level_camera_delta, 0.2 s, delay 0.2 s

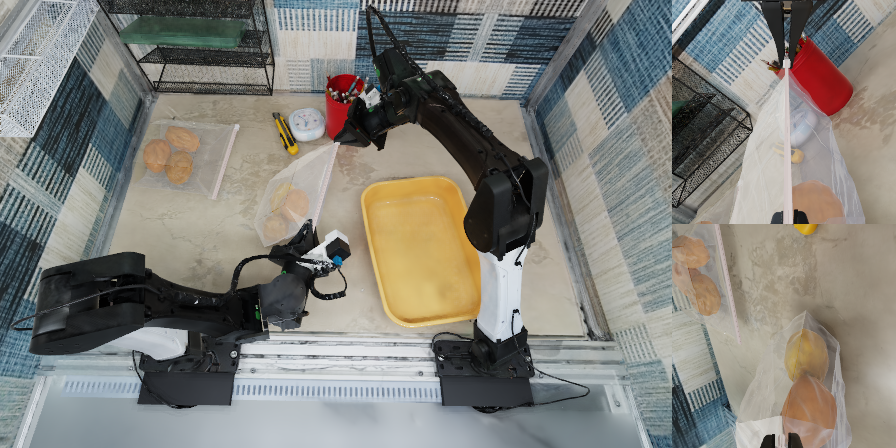R 24 636 536, -69 72 12, 69 70 -18, 7. L -40 648 325, 18 5 98, 69 71 -17, 2. Camera 832, 2 89 46, 100 -2 0

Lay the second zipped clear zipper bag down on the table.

R502500511502501499493 L499499501500501500498
